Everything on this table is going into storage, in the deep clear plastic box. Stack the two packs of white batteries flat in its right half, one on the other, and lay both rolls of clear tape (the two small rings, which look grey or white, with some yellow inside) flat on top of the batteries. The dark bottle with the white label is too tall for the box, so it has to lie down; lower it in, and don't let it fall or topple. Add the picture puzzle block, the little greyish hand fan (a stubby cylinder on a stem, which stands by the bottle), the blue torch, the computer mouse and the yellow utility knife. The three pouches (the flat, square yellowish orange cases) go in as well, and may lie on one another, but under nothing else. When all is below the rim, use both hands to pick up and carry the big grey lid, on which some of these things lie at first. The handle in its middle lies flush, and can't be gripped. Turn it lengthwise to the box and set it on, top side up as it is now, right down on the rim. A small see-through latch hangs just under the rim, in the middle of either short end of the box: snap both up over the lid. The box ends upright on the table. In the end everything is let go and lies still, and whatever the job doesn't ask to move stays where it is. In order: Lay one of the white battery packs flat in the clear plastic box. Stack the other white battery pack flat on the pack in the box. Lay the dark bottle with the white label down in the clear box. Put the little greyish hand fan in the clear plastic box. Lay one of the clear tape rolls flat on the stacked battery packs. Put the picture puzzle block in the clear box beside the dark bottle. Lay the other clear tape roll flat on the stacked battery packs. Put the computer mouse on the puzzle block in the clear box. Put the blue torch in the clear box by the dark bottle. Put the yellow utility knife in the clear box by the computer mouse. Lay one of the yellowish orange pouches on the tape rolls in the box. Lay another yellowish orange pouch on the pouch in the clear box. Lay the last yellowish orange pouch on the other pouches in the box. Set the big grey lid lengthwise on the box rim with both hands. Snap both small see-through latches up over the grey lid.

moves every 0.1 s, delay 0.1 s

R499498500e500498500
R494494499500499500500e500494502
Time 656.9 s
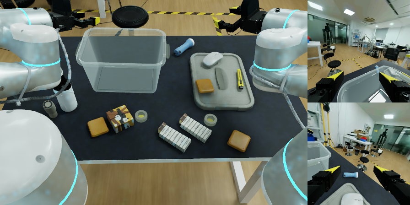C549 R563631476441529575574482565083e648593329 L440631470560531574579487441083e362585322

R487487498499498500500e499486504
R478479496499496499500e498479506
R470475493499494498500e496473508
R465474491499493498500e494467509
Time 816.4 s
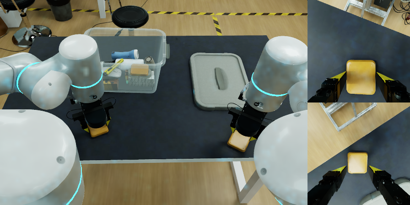C549 R576687372500600501415500553054e632528315 L445695387500600500409500459065e362570316

L501501501500500500460
L501501501500500500460
L500501501500500500460
L500496501
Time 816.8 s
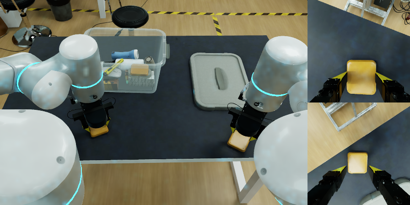C549 R576687372500600501415500553054e632528315 L445695387500600500409500459062e362570316

L500492500
L500489501
L501488501
L501488501
L501488501
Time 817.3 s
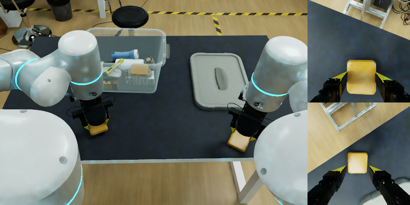C549 R576687372500600501415500553054e632528315 L445692387500600500409500459062e362567315

L500492501
L500496501
hold
hold
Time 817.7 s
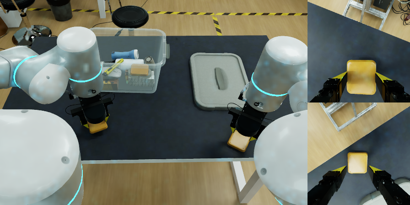C549 R576687372500600501415500553054e632528315 L445689388500600500409500459062e362566314

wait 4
L499495504500498501490e501498501
L496482516501492502490e503493503
L495462534502485502490e505486506
L495441548503480503490e508480509
L499422556504476503490e511476511
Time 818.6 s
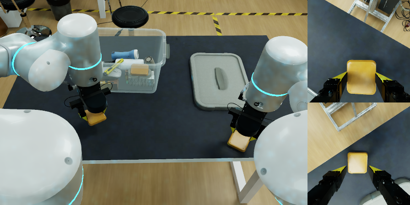C549 R576687372500600501415500553054e632528315 L443680394497600499417497444062e363562315

L507406556505475501490e513472512
L516395550506475500490e515470513
L523390538506476500490e516470513
L530390525505479499490e517471513
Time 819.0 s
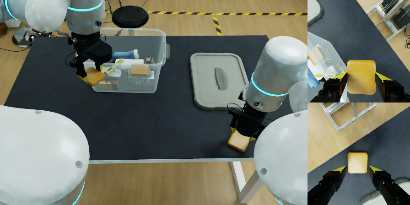C549 R576687372500600501415500553054e632528315 L446645409494600499445496417062e368551319

L533399513504484498490e517473511
L532413505503487498490e515477510
L526433500503491499490e512483508
L517458500502496499490e508490505
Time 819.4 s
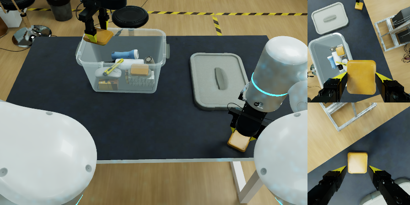C549 R576687372500600501415500553054e632528315 L456612411496600499466498406062e374542322

L508482501e503496503
L502496502
hold
hold
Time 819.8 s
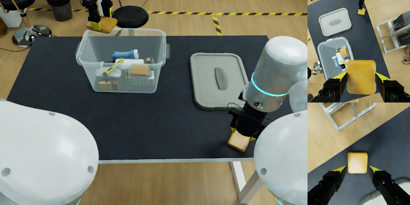C549 R576687372500600501415500553054e632528315 L460601411497600501469500405062e376540325

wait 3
L502508508500498499490e500505506
L508531526499494497490e502517524
L517563546497490495490e508532546
L527595557495488495490e517545564
L537616556494489497490e528552573
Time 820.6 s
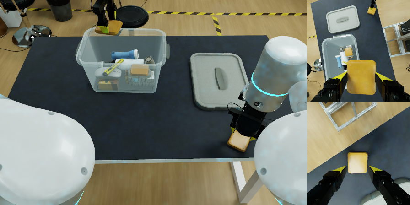C549 R576687372500600501415500553054e632528315 L463616426502600502481502402062e378548335

L545624547495491500490e538552573
L546615536497493503490e544545565
L541593523499496505490e543534551
L529560512499499504490e532521533
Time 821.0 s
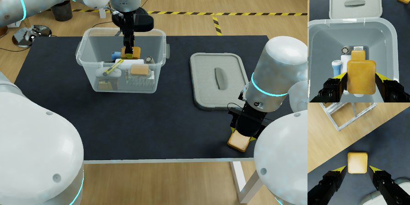C549 R576687372500600501415500553054e632528315 L477658445502600501496501400062e388565358

L516527503e517509516
L505508501
hold
hold
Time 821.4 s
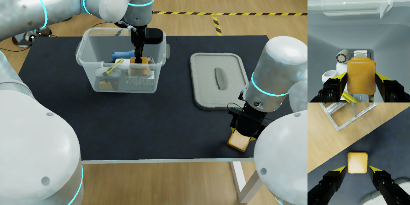C549 R576687372500600501415500553054e632528315 L483669447500600500496500400062e395570365

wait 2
L499504500
L499508501
L499507500
L499506500
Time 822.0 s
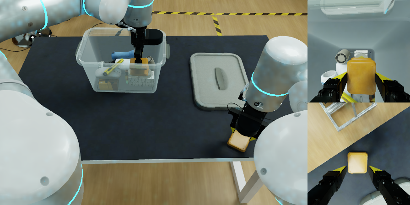C549 R576687372500600501415500553054e632528315 L482670447500600500497500400062e395570365

L500506500
L500505500
L500505499
L500505500
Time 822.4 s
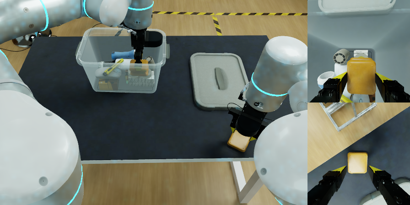C549 R576687372500600501415500553054e632528315 L482672447500600500497500400062e396571366

L499504500500500500514
L499501500500500500507
L500500500500500500505
hold
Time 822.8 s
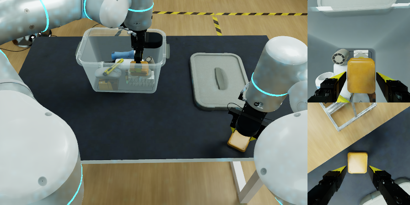C549 R576687372500600501415500553054e632528315 L482673447500600500497500400070e396571366

hold
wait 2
L500494500
L500488500
L500484501501500500460
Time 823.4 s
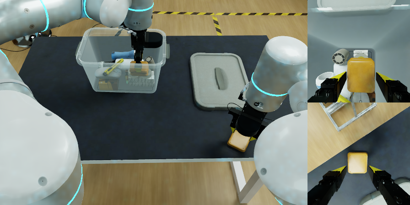C549 R576687372500600501415500553054e632528315 L482672447499600499497499400069e396571366

L500484500501500500460
L500490500500500500460
L500495500500500500465
L499498500500500500477
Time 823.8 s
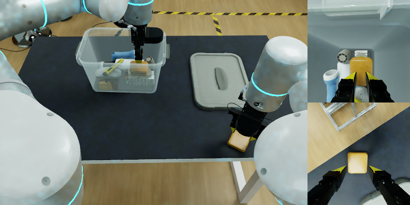C549 R576687372500600501415500553054e632528315 L482668447499600500497500400014e395569365

L499499500500500500495
hold
hold
L506491507e507497504
L526470524502500501500e525491516
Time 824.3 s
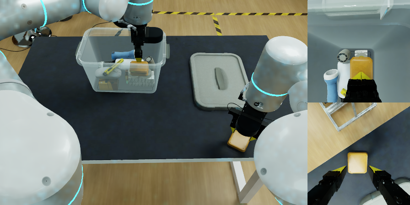C549 R576687372500600501415500553054e632528315 L482667447499600500497500400000e397569366

L553449541504500501500e548487529
L577439542503501499500e563489535
L582447531501502497500e564494532
L565466517500501497500e548499522
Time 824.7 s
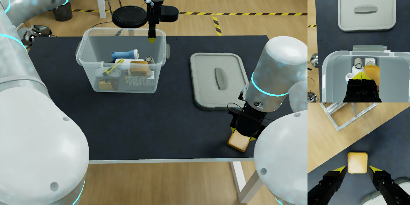C549 R576687372500600501415500553054e632528315 L499650460497600502497502400000e411564374

L534486507e525501511
L512497503
L502500501
hold
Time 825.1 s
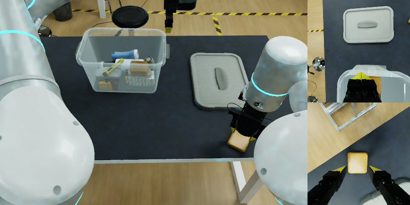C549 R576687372500600501415500553054e632528315 L511644463499600502497502400000e421564378

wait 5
L516516494e509504504
L544545481499500499500e525510511
L552557472497501500500e532513513
L530540476497503502500e522509508
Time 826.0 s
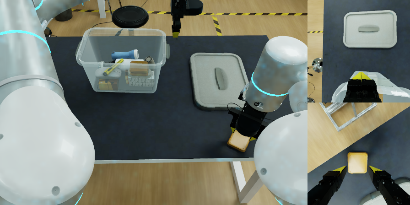C549 R576687372500600501415500553054e632528315 L520652460501600502499502400000e425566380

L511515489
hold
hold
hold
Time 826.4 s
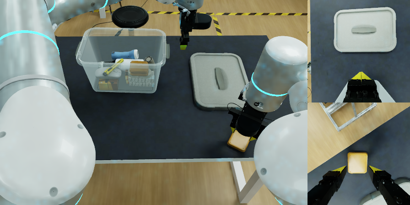C549 R576687372500600501415500553054e632528315 L526659456500600500497500400000e431568382

L507518498e508504503
L522558491499499500500e526513508
L529592482e542520512
L522589478498501504500e540519510
L509551483499501504500e524511505
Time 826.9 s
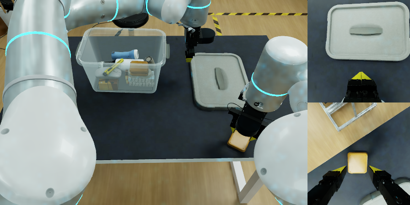C549 R576687372500600501415500553054e632528315 L534679454502600501499501400000e437571384

L502516494
L500501500
hold
hold
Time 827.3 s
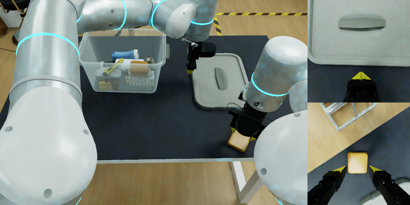C549 R576687372500600501415500553054e632528315 L535687451500600500499500400000e442574385

hold
R499504499500499500528
R499508499500499500528
R499510499500500500516
R500511499
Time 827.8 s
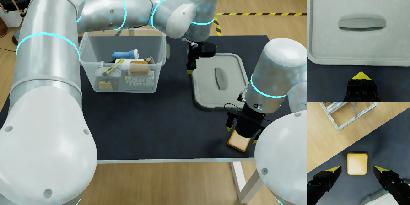C549 R575689372500600501415500553081e633529316 L535687451500600500499500400000e442574385

R500511499
R500511499
R500509500
R500508500
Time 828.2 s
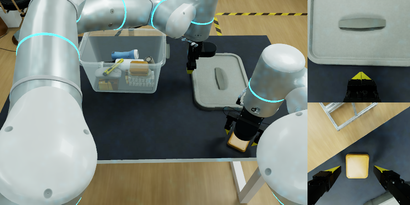C549 R575692372500600501415500553082e633532320 L535687452500600500499500400000e442574385

R501508500
R501506500
R501503500500500500460
R500501500500500500460
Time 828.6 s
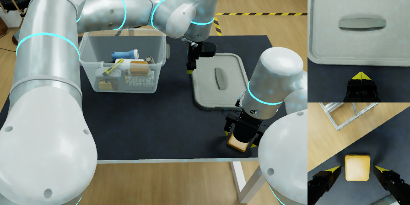C549 R575695372500600501415500553075e634534322 L535687452500600500499500400000e442574385

R500501500500500500460
R500501500500500500460
R500501500500500500460
R500501500500500500460
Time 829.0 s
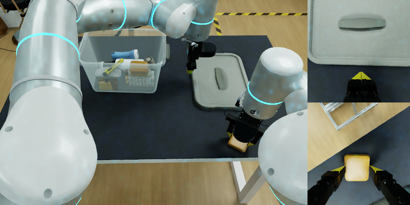C549 R575695372500600501415500553059e634534322 L535687452500600500499500400000e442574385

R500497500
R500492500
R500489500
R500488500
R499488500
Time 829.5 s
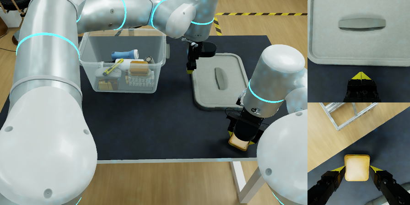C549 R575692372500600501415500553059e633532320 L535687451500600500499500400000e442574385

R499488500
R499492500
R500496500
R500499500
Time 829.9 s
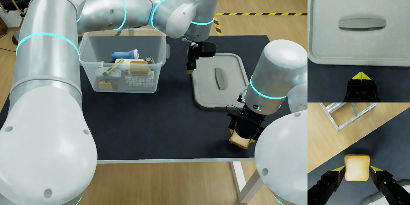C549 R575689372500600501415500553059e632529317 L535687451500600500499500400000e442574385

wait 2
L497490501e496498499
L488464504499500500500e482491496
L476429510e464484491
L464400517501497498500e450478486
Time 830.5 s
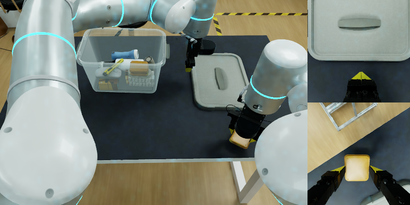C549 R575689372500600501415500553059e632529317 L532680450497600498497498400000e438572384

L455389519503496497500e445477481
L453399517505496497500e450480480
L465429511505497497500e464486484
L482466506503499499500e482493492
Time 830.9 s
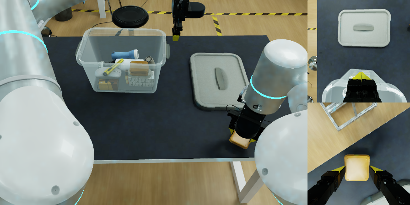C549 R575689372500600501415500553059e632529317 L516644455499600500501500400000e422565379

L493491501
hold
hold
hold
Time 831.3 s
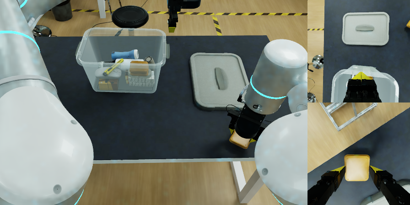C549 R575689372500600501415500553059e632529317 L513639456499600502502502400000e418563377

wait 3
L476496512500498500500e490499495
L413487538500492500500e465496482
L334479559501484500500e437494464
L365483546501485500500e450494470
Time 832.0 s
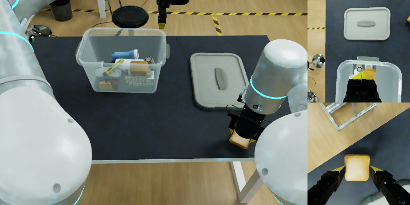C549 R575689372500600501415500553059e632529317 L496636463499600501503501400000e412563373

L342487531500482500500e446497462
L335494511498486499500e446501457
L371496507499486499500e459501466
L411498500500489499500e473501476
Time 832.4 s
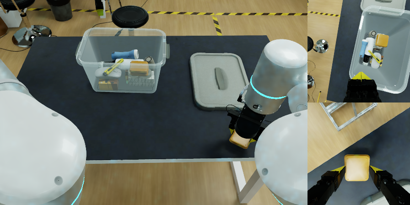C549 R575689372500600501415500553059e632529317 L438632473499600500521500402000e392562361

L468501497e490501491
L485502498
L497500499
L500501500
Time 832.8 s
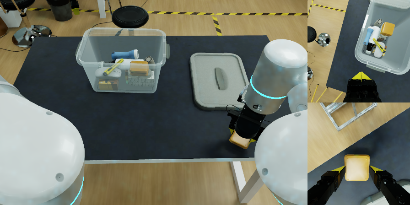C549 R575689372500600501415500553059e632529317 L423632473500600500526500404000e386562355

hold
R500499504e500500502
R499497515500502498490e498500508
R497494532501505496490e494501516
R491488551503507495490e491502525
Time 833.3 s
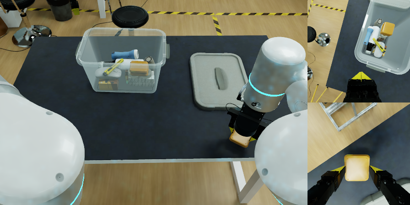C549 R575688375502600500417502555059e632529319 L423632473500600500526500404000e386562355

R484481564505508494490e487502532
R473474574506509494490e483502537
R460466579506511495490e480504542
R446457581507513496490e477505544
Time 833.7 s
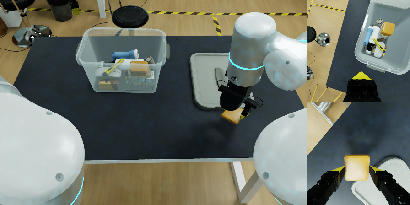C549 R570681397512599503428507569059e626530330 L423632473500600500526500404000e386562355

R432450577509513498490e474506545
R420444569509513500490e471507544
R414441556507514502490e469508543
R410438545506514505490e469509540
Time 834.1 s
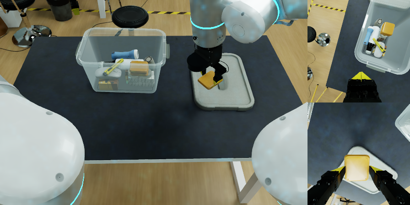C549 R547662422518598507447503584059e617532346 L423632473500600500526500404000e386562355

R411439532505513506490e470509536
R418443520503512506490e471509532
R427448510502510506490e473509527
R440456505501508505490e477508522
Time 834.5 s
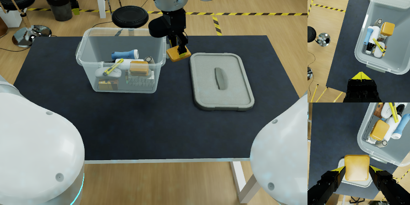C549 R517640432514599508466497594059e606535358 L423632473500600500526500404000e386562355

R455466502500506505490e482506516
R471480501500504503490e489504510
R488491501e495502505
R495498501
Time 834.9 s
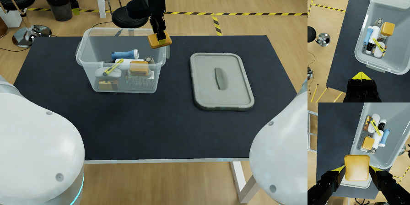C549 R502629432510599507474496596059e600537364 L423632473500600500526500404000e386562355

R499500502
R500501502
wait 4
R495510506499503502490e497507506
R481536519498509505490e487524522
R467567531496516507490e472543537
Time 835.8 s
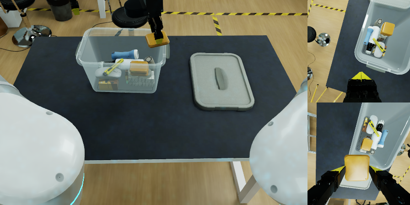C549 R499631435508599507478495597059e598540367 L423632473500600500526500404000e386562355

R459589532494518506490e458554544
R459589525495516503490e454551538
R470564514497510501490e463536525
R485531503498503500490e481517511
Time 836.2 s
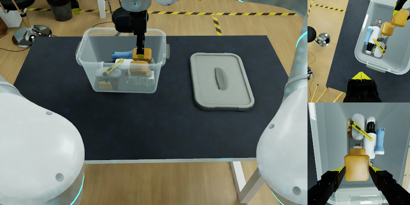C549 R485659446501600501502499600059e586556380 L423632473500600500526500404000e386562355

R496508501
R500499502
hold
hold
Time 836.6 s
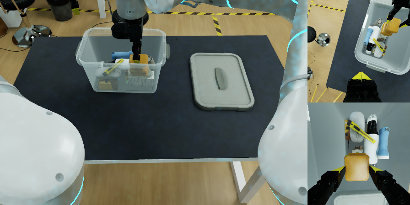C549 R483664447501600500503500600059e582559382 L423632473500600500526500404000e386562355

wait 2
R500504500
R500508500
R501507500
R500508499
R499507499
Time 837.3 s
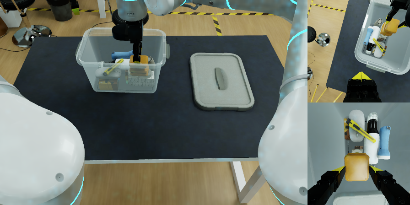C549 R483666447501600500504500600059e582560382 L423632473500600500526500404000e386562355

R499506499
R499506499
R499506499
R500504499500499500514
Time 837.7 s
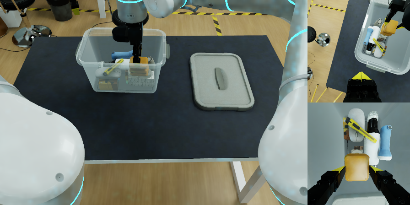C549 R483668447500600500504500600059e581560382 L423632473500600500526500404000e386562355

R499502499500499500507
R498501499
R499501499
R499501499
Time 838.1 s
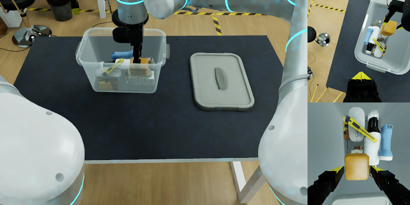C549 R483669447500600501503499600066e581560382 L423632473500600500526500404000e386562355

R499501498
R499501499
R499495499
R499489499
R499484500500500500516
R499481502500500500516
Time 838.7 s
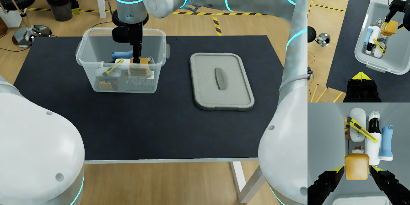C549 R483667447501600500503500600069e581560382 L423632473500600500526500404000e386562355

R500488502501501500509
R500494502
R502498501
hold
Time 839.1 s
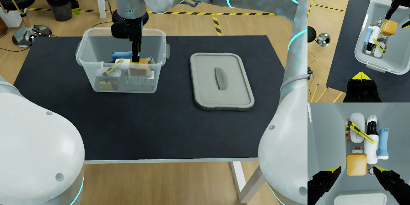C549 R482664447501600500503500600081e582559382 L423632473500600500526500404000e386562355

hold
hold
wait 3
R514484505500497500500e513495495
R542456513501493501500e536485483
